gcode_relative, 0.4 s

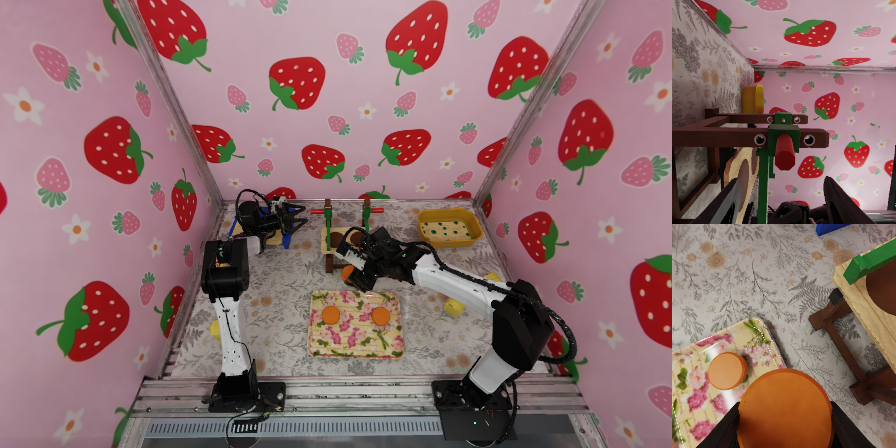R 299 13 148, 27 55 -79, 89 -46 -2, 59. L 527 178 170, 33 -95 0, 1 0 100, 62. Camera -116 63 893, 64 0 -77, -1 -100 0

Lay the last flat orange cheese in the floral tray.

T1 G91 G1 X-41.5 Y-11.1 Z-18.3 A0.4 B-0.7 C-3.9 S45.1
T2 G91 G1 X0.0 Y0.0 Z0.0 A0.0 B0.0 C0.0 S61.8
